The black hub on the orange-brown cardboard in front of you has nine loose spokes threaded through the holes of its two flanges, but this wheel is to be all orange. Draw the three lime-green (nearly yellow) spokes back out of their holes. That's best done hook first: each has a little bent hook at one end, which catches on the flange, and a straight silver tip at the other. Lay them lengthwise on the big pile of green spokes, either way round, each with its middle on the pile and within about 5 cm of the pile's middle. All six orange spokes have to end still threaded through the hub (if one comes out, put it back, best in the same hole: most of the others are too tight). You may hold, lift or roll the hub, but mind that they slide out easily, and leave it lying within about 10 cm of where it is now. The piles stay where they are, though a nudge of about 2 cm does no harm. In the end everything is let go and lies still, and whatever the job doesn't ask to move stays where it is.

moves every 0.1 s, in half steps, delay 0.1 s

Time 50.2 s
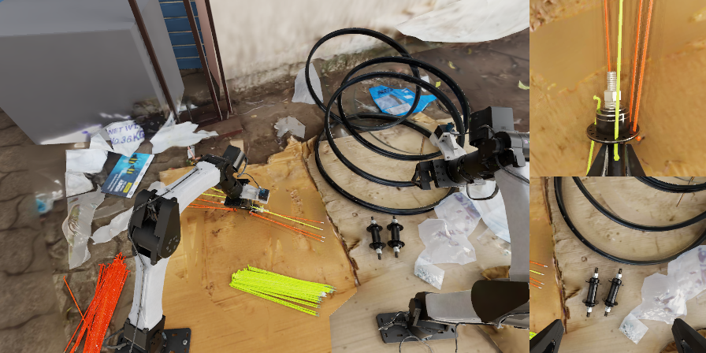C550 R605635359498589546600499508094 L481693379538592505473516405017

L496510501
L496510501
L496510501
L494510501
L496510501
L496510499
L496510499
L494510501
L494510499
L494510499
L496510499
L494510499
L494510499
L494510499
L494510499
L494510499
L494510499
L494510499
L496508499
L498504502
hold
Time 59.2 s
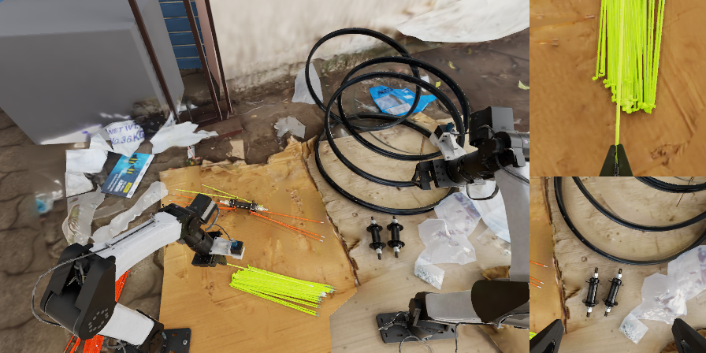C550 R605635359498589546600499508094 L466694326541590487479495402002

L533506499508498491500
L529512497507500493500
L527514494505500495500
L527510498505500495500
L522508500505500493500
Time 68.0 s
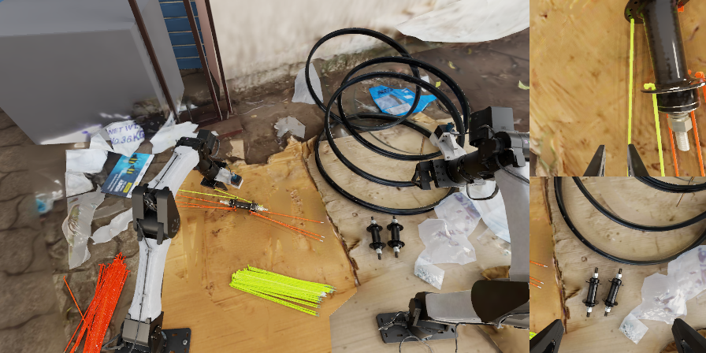C550 R605635359498589546600499508094 L459694401537592509458525413021

L492506499
L494506499
L496504499
L496502501
hold
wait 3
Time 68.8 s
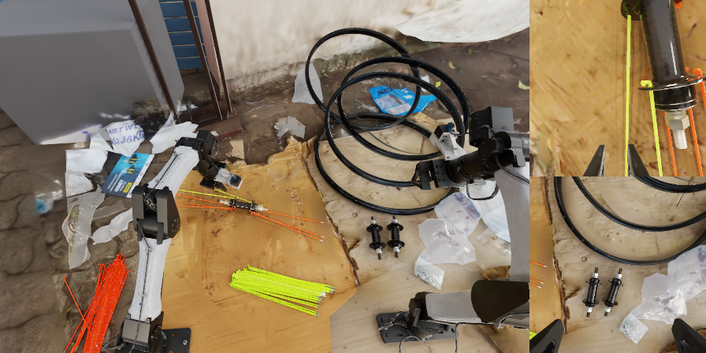C550 R605635359498589546600499508094 L458694401537593508458524413021

L496514501
L493526503
L493534503
L494542501
L498540502
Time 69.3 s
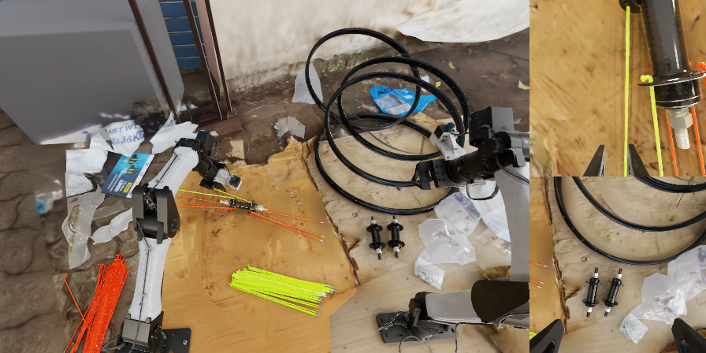C550 R605635359498589546600499508094 L457697401536593508458524412021

L500528502
L501524504
L502524502
L502526500
L502526500
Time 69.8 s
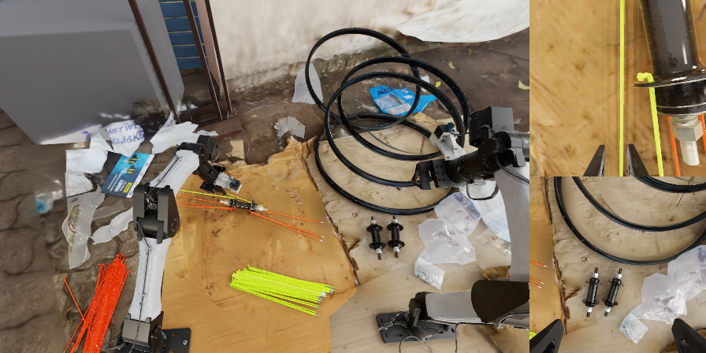C550 R605635359498589546600499508094 L457701401536593507458523412021

L502522500
L502516502
L502512500
L502510500
L500510498
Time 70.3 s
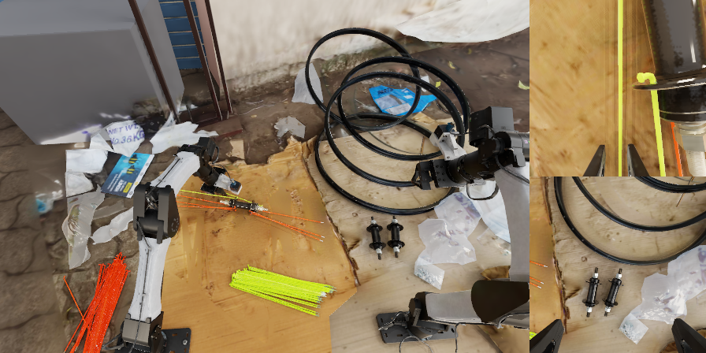C550 R605635359498589546600499508094 L457703401536593508458524413021

L500510498
L500510498
L500510498
L500510498
L500510498
L500510498
L500510498
L500510498
L500508498
L500504498
hold
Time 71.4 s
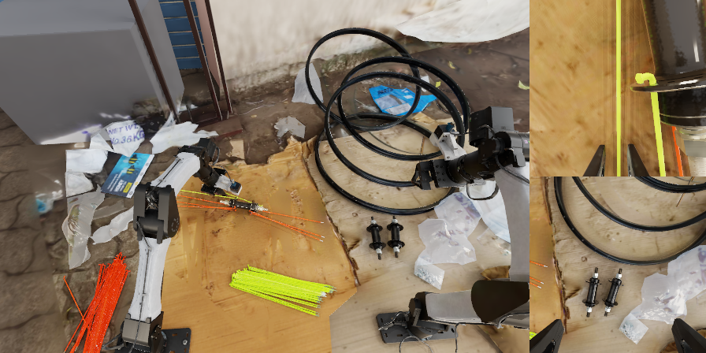C550 R605635359498589546600499508094 L457704401536593508458524413021

hold
hold
hold
hold
L502498500502500500479
L502498500502500500479
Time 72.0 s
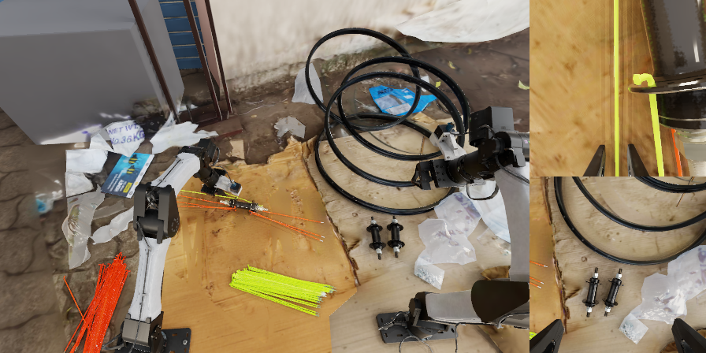C550 R605635359498589546600499508094 L457705401536593508458524413007

L502494500502500500493
L500494500
L500494498
L500494498
L511484496502498500499
L520474491504498501499
L533470483502498498499
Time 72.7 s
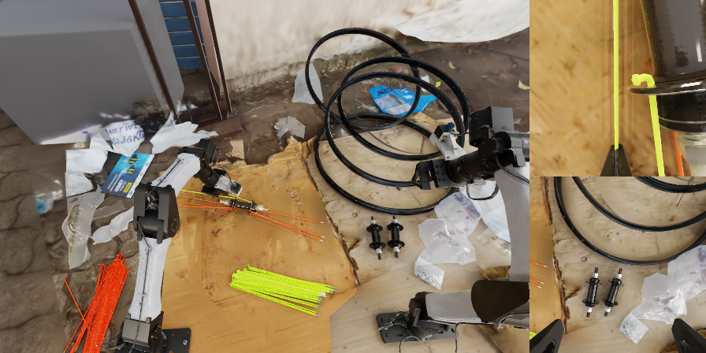C550 R605635359498589546600499508094 L457705401536593509458524413002

L542464476501496494499
L546460463498498489499
L546456455496498485499
L530452452495502481499
L518448450494506477499
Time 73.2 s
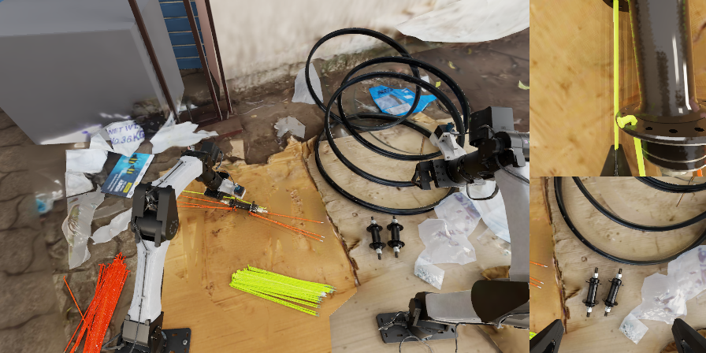C550 R605635359498589546600499508094 L461704396538592508460524412002

R484504501500496500460 L515448444494518477499
R465508501502492500460 L516450438496526477499
R439514500500488500460 L511454441499528482499
R425518500498486500460 L509458441500526486499
R443510501500492498470 L510462453502520490499
